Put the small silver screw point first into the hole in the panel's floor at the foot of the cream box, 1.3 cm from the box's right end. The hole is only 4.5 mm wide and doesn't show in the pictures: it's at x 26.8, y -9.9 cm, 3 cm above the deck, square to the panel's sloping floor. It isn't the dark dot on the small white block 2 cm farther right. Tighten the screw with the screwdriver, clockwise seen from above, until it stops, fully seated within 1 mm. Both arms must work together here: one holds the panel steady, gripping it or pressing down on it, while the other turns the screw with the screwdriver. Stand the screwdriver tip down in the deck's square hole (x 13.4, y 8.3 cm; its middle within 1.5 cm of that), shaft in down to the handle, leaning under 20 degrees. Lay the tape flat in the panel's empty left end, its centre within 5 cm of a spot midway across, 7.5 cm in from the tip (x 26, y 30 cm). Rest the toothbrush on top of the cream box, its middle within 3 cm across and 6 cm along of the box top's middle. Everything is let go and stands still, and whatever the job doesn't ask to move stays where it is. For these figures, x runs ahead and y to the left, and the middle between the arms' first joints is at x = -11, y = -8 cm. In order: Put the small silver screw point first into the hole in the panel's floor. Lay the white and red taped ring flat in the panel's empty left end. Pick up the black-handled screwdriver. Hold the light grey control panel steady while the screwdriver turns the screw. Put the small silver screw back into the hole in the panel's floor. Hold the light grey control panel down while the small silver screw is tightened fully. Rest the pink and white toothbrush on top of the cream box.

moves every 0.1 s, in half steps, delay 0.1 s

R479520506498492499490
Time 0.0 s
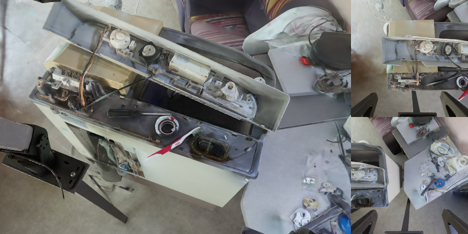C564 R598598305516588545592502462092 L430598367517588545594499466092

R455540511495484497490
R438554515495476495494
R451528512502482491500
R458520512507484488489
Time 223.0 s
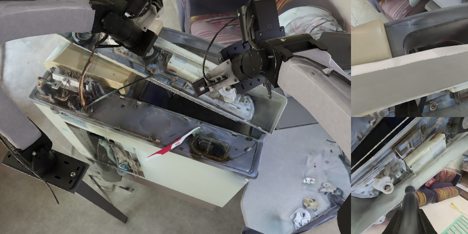C564 R531637348483584551456447572024 L480651377529587541581500442000

R494486487506500500490 L491518490495500505500
R494488485 L491518490495500505500
R493488483 L491518490495500505500
R493488483 L493518490495500504500
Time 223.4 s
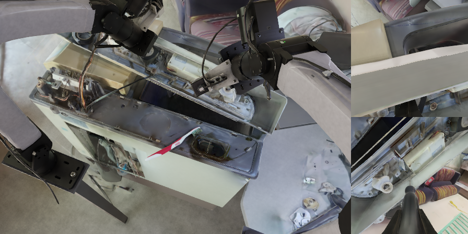C564 R531637348484584553456446572024 L480651377529587541581500442000

R494488485 L493518490495500505500
R498492492 L493518490495500505500
L491516490495500504500
L491518490495500505500
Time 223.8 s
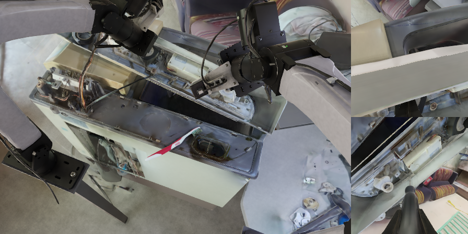C564 R530635346483582554456445571024 L480651377529587541581500442000

L493518490495500505500
L491518490495500505500
L491518490495500505500
L491518490495500505500
R501504502 L491518490495500504500
R502504501 L493518490495500504500
R503504503 L493518490495500505500
R503506503 L491518490495500505500
R503506503498502501490 L491518490495500505500
R503506503 L493518490495500505500
R505508505 L493518490495500504500
R505508505 L491518490495500504500
R504508505 L491518490495500505500
R504510505 L493518490495500505500
R504510505 L491518490495500505500
R504512507 L491518490495500505500
R504512507496502499490 L491518490495500505500
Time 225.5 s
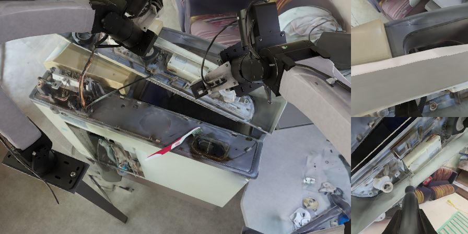C564 R530635346483582555456444571024 L480651377529587541581500442000

R504514507 L491518490495500504500
R504516507 L493518490495500504500
R504514507 L493518490495500505500
R504514507 L493518490495500505500
R504514507 L491518490495500505500
R504514507 L491518490495500505500
R504510507 L491518490495500505500
R504502505 L493518490495500505500
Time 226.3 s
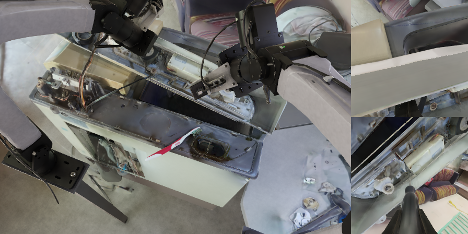C564 R530637346484583553456446572024 L480651377529587541581500442000

R501494504 L493518490495500504500
R501492504 L491518490495500505500
R499492504 L491518490495500505500
R501494502 L493518490495500505500
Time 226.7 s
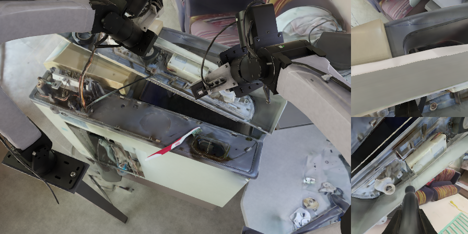C564 R531638347484583553456446572024 L480651377529587541581500442000

R500496500 L491518490495500505500
L491518490495500505500
L493518490495500505500
L493518490495500504500
R499498498 L493518490495500505500
R501496498 L491518490495500505500
R501496498 L491516490495500504500
R501496496 L493518490495500505500
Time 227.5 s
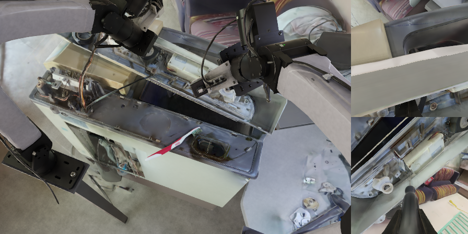C564 R531637347484583554457445572024 L480651377529587541581500442000

R503498495 L493518490495500505500
R502496493 L491518490495500505500
R502496493 L491518490495500505500
R502494493 L491518490495500505500
R502494493 L493518490495500505500
R504496491 L491518490495500505500
R506496490 L491518490495500505500
R505498488 L493518490495500505500
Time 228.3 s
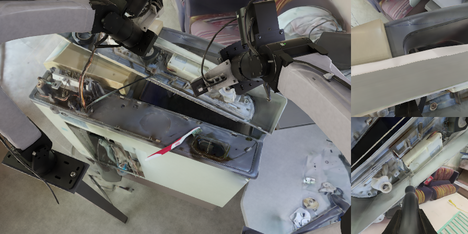C564 R531636348484583554457445572024 L480651377529587541581500442000

R505498488 L493518490495500504500
R505496488500500500490 L491518490495500504500
R505496488 L491518490495500505500
R507496488 L493518490495500505500
R506496486 L493518490495500505500
R506496486 L491518490495500504500
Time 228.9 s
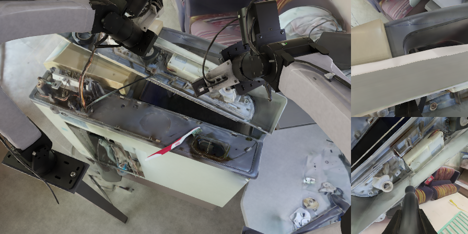C564 R532636347485583554457445572024 L480651377529587541581500442000

R506498484 L491518490495500505500
R504498484 L493518490495500505500
R504498484 L491518490495500505500
R504498484 L491518490495500505500
R504498484 L491518490495500505500
R504498486 L493518490495500504500
R503500489 L493518490495500505500
R500504494 L493518490495500505500
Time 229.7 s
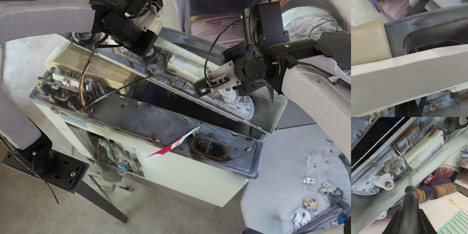C564 R532635346485583554458445572024 L480651377529587541581500442000

R501506496 L491518490495500505500
R499504498 L491518490495500505500
L493518490495500505500
L491518490495500505500
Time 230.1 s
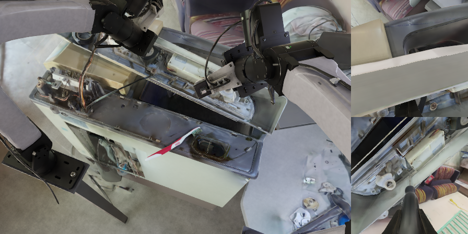C564 R533636346485583554457445572024 L480651377529587541581500442000

L491518490495500505500
L493518490495500505500
L493518490495500504500
R498502499 L491518490495500504500
R496502499 L491518490495500505500
R496502499 L493518490495500505500
R494502500 L493518490495500505500
R494502500 L493518490495500504500
R494502500 L493518490495500505500
R492502500 L493518490495500505500
R492504502 L491518490495500505500
R494504502 L491518490495500505500
R495506504 L493518490495500505500
R495506504 L493518490495500505500
R495508504 L491518490495500505500
R495508504 L491518490495500505500
R495510504498500499490 L493518490495500504500
R493510506 L491518490495500505500
R493512506 L491518490495500505500
R493512506 L493518490495500505500
R493512506 L493518490495500504500
R493512506 L493518490495500505500
R493512506 L491518490495500505500
R493512506 L491518490495500505500
R495508505 L491518490495500505500
R497500505 L493518490495500504500
R500494506 L491518490495500505500
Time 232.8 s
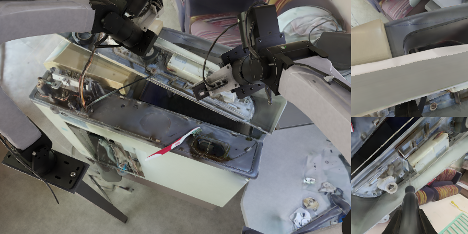C564 R532638346485584552456447573024 L480651377529587541581500442000

R500494506 L493518490495500505500
R499494504 L493518490495500505500
R499494504 L491518490495500505500
R499494504 L493518490495500505500
R499494504 L491518490495500505500
R499494504 L491518490495500505500
R499494504 L493516490495500504500
R499494504 L493518490495500505500
R499494502 L491518490495500505500
R498496501 L491518490495500505500
R498496501 L493518490495500505500
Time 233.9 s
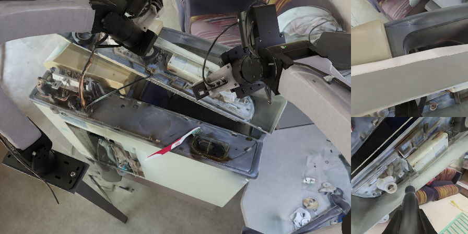C564 R532638346485584552457447573024 L480651377529587541581500442000

R498496499 L491518490495500505500
R498496499500498500490 L493518490495500505500
R497496497 L491518490495500505500
R497496497 L491518490495500505500
R496496495 L491518490495500505500
R498496492 L491516490495500505500
R498496492 L493518490495500504500
R498496492501498502490 L491518490495500504500
R498496492 L493518490495500505500
R497496490 L491518490495500505500
R499496490 L491518490495500505500
R499496488 L493518490495500504500
R499496488502498499490 L491518490495500505500
R499496488 L491518490495500505500
R501496487 L493518490495500505500
R503496489 L493518490495500505500
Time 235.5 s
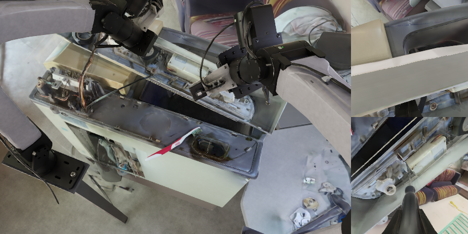C564 R530638346484584552456447572024 L480651377529587541581500442000

R503496489 L491518490495500505500
R503498489 L491518490495500505500
R503500489 L493518490495500505500
R502504493 L493518490495500505500
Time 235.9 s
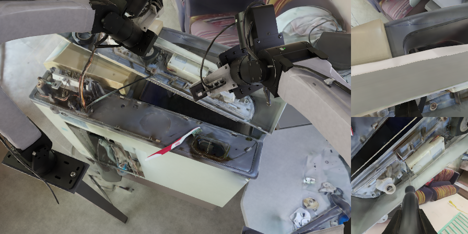C564 R530637345484583553456446572024 L480651377529587541581500442000

R501504498 L491518490495500505500
L491518490495500505500
L493518490495500505500
L493518490495500505500
L491518490495500505500
L493518490495500505500
L493518490495500505500
L491516490495500505500
L491518490495500505500
L491518490495500505500
R501502502 L493518490495500504500
R499502502 L493518490495500504500
R499502504 L491518490495500505500
R499502504 L493518490495500505500
R499502504 L493518490495500505500
R498502507 L491518490495500505500
R498502507 L491518490495500505500
R498502509 L493518490495500505500
R498502509 L493518490495500505500
R498502509 L491516490495500505500
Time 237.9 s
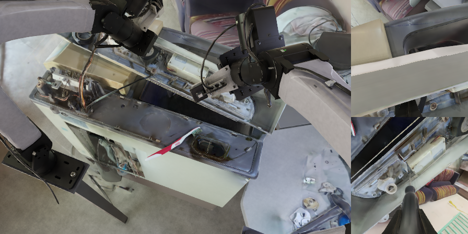C564 R530637344484583553456446572024 L480651377529587541581500442000

R498500509 L491518490495500505500
R496500509 L491518490495500505500
R496498509 L493518490495500505500
R498496509 L493518490495500505500
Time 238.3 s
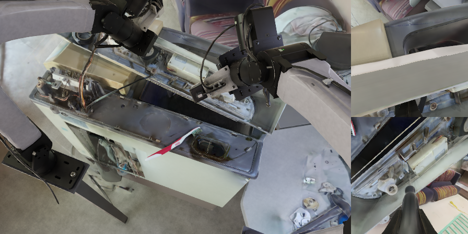C564 R530638345484584552456447572024 L480651377529587541581500442000

R498494507 L491518490495500505500
R498496507 L491518490495500505500
R497496505 L493518490495500505500
R499498504 L493518490495500504500
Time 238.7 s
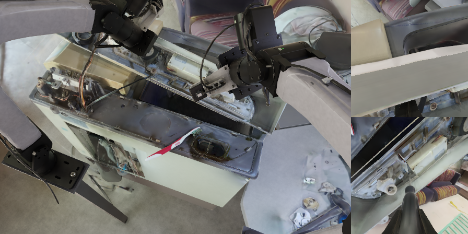C564 R530638345484584552456447572024 L480651377529587541581500442000

R499498502 L491518490495500505500
R499498502 L491518490495500505500
L493518490495500505500
L493516490495500504500
L491518490495500505500
L493518490495500505500
L493518490495500505500
L493518490495500505500
L491518490495500505500
L491518490495500505500
R498500499 L493518490495500505500
L493518490495500504500
R496500499498498501490 L491518490495500505500
R495500497 L491518490495500505500
R496500495 L491518490495500505500
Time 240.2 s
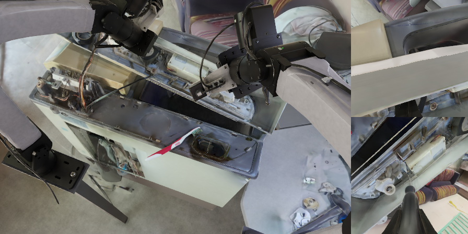C564 R530637346484583553456446572024 L480651377529587541581500442000

R496502493 L493518490495500504500
R497502490 L491518490495500505500
R497502490 L493518490495500505500
R497502488 L493518490495500505500
R497502488 L491518490495500505500
R496502487 L491518490495500505500
R498504486 L493518490495500505500
R500502485 L493518490495500504500
R500502485 L493518490495500504500
R500504484 L491518490495500505500
R499502482 L491518490495500505500
R499504482 L491518490495500505500
R501504483 L493518490495500504500
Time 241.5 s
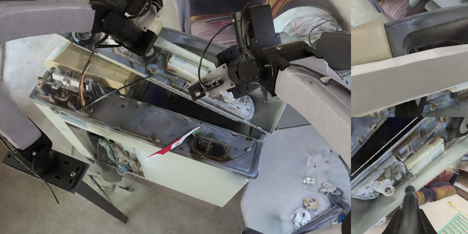C564 R529637346484583553455446571024 L480651377529587541581500442000

R503504482 L491518490495500505500
R503504482 L491518490495500505500
R503502482 L493518490495500505500
R503504482 L493518490495500504500
R502502485 L491518490495500505500
R501498489 L493518490495500505500
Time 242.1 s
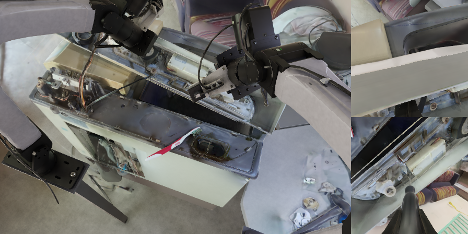C564 R529638345484583553455446571024 L480651377529587541581500442000

R500498494 L493518490495500505500
R502500493 L491518490495500505500
R502504493 L491518490495500505500
R503504495 L493518490495500505500
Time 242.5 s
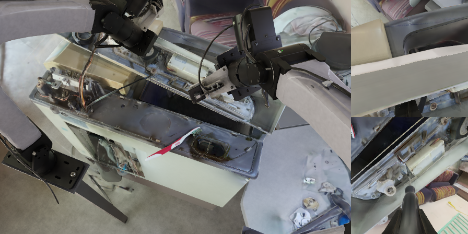C564 R529637344483583553455446571024 L480651377529587541581500442000

R501504496 L493518490495500504500
L491518490495500505500
L491518490495500505500
L493518490495500505500
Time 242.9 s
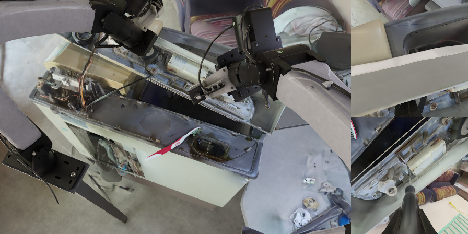C564 R529637344484583553455446571024 L480651377529587541581500442000

L493518490495500504500
L491518490495500505500
L491518490495500505500
L493518490495500505500
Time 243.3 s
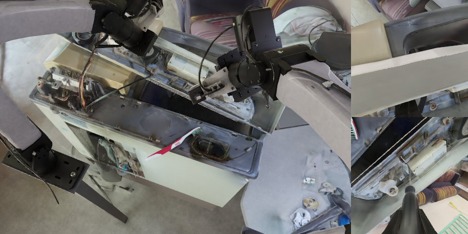C564 R529637343484584552455447572024 L480651377529587541581500442000

L491518490495500505500
R501498502 L491518490495500505500
R500498500 L493518490495500505500
R500496500502498499490 L493518490495500505500
R500494500 L491518490495500505500
R500494500 L491518490495500505500
R502492499 L491518490495500505500
R502490499 L493518490495500504500
R501488498504498501490 L493518490495500504500
R502488499 L493518490495500505500
R502488499 L493518490495500505500
R502494501 L491518490495500505500
R503496503 L491518490495500505500
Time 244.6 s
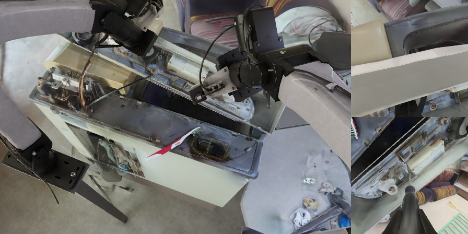C564 R529636343483583553455446571024 L480651377529587541581500442000

R503496503 L493518490495500505500
R504496505 L493518490495500505500
R506496507502500499490 L493518490495500505500
R507496509 L491518490495500505500
R507496509 L491518490495500504500
R507496510 L493518490495500505500
R507496510 L493518490495500505500
R507496510502500499490 L491518490495500505500
R508496512 L491518490495500505500
R510498514 L491518490495500505500
R510498514502502499490 L491518490495500505500
R511498516 L493518490495500504500
R513498515 L491518490495500505500
R513498517 L493518490495500505500
R513498517 L493518490495500504500
R511498516 L491518490495500505500
R508498514 L491518490495500505500
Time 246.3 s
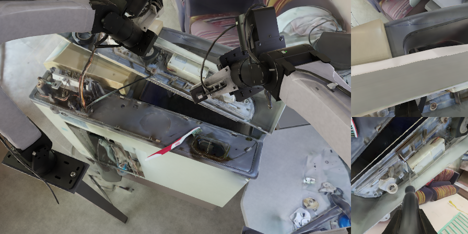C564 R530636343484583553456446571024 L480651377529587541581500442000

R506498515 L493518490495500505500
R508498514 L493518490495500505500
R506498515 L491518490495500505500
R501498512 L491518490495500505500
R497498511 L493518490495500505500
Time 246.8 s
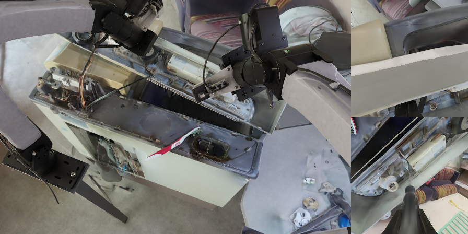C564 R532636344485583554457446572024 L480651377529587541581500442000

R496500507 L491518490495500505500
R497500505 L491518490495500505500
R497498505 L493518490495500505500
R497498503 L493518490495500504500
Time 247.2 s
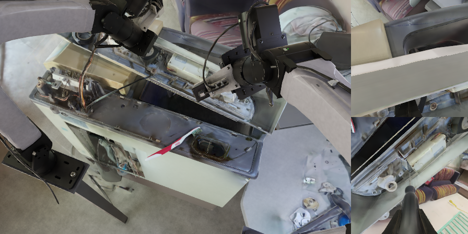C564 R532636345485583553456446572024 L480651377529587541581500442000

R497498503 L491518490495500505500
L493518490495500505500
L491518490495500505500
L493518490495500505500
L491518490495500505500
L493518490495500505500
R499502502 L491518490495500505500
L493518490495500505500
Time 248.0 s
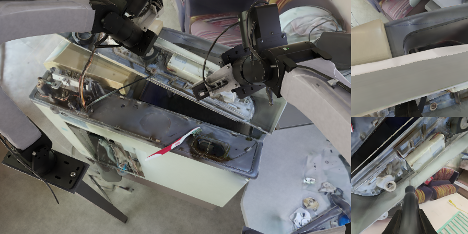C564 R531636345485583554456445571024 L480651377529587541581500442000

R498504501 L491518490495500505500
R498506501 L491518490495500505500
R498506501498500501490 L491518490495500505500
R498506501 L491518490495500505500
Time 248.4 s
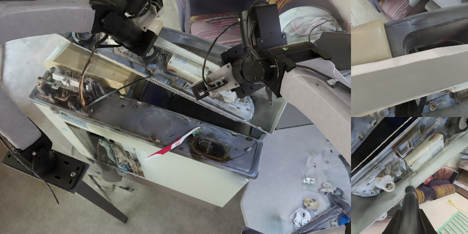C564 R531636346484583554456445571024 L480651377529587541581500442000

R500506500 L493518490495500504500
R500504500 L493518490495500505500
R500504500498500499490 L491518490495500505500
R498504501 L493518490495500505500
R498504501 L491518490495500505500
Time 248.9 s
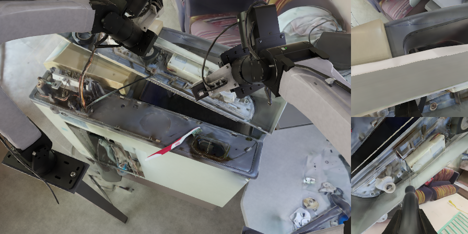C564 R531637346484583554456445571024 L480651377529587541581500442000

L493518490495500505500
L493518490495500505500
L491518490495500505500
L491518490495500505500
L493518490495500505500
